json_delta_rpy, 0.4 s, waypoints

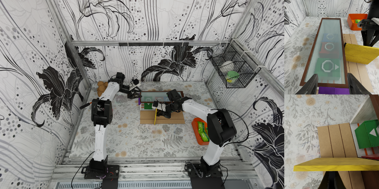R 341 -58 106, 14 59 -80, 98 -19 3, 9. L 475 77 177, 2 -90 -44, -100 -3 1, 49. Camera -146 69 908, 64 -1 -77, -2 -100 0

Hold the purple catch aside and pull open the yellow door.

{"right": {"position": {"x": -5.4, "y": -24.9, "z": 0.0}, "rotation": {"roll": 0.6, "pitch": 2.5, "yaw": 20.4}, "grip": 0.07}, "left": {"position": {"x": -19.1, "y": 60.3, "z": 0.0}, "rotation": {"roll": 14.3, "pitch": -6.6, "yaw": 6.1}, "grip": 0.70}}
